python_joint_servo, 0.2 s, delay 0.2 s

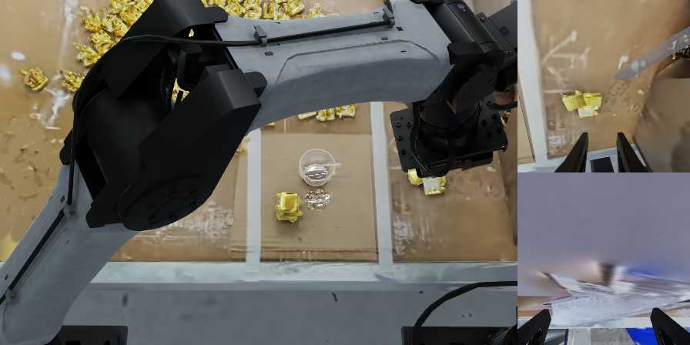R joints -97 93 82 -87 -55 -103, 105 -529 240, 83 -2 -56, -1 -100 4, 94. L joints -63 130 107 -52 6 -71, 212 -202 57, 2 -26 -97, 11 -96 26, 29. Camera -114 0 721, 43 1 -90, 1 -100 -1
right.servo_j([-1.701, 1.628, 1.427, -1.515, -0.967, -1.795])
right.gripper.move(0.094)
left.servo_j([-1.100, 2.277, 1.862, -0.915, 0.097, -1.234])
left.gripper.move(0.029)

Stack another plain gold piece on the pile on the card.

right.gripper.move(0.095)
left.servo_j([-1.108, 2.310, 1.848, -0.916, 0.078, -1.250])
left.gripper.move(0.028)
